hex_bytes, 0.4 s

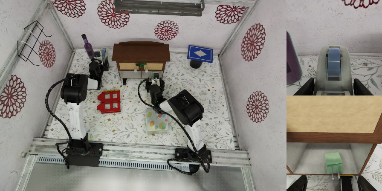R 84 864 568, 0 23 97, 100 0 0, 72. L -269 850 731, 6 14 99, 100 -1 -6, 57. Camera 935, 1 89 46, 100 -1 0

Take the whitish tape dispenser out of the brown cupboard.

8008008008008008003A870280181C80C7F7802808
